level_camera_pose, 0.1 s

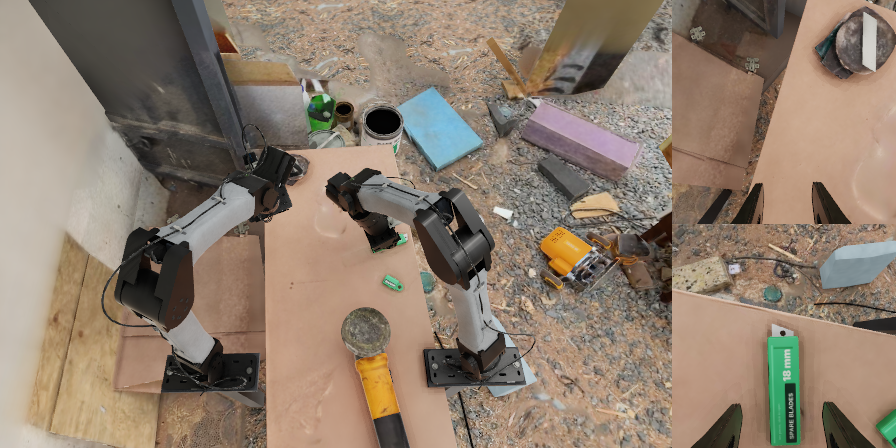R 107 921 480, 39 91 12, 31 -1 -95, 54. L -185 848 533, -14 87 47, 93 -6 38, 33. Camera 967, -2 87 49, 100 2 0
R527730370539591512531499405054 L454712383486587547593494538033

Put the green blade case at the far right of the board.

R527734370540591512532498405054 L454712383486587547593494537034
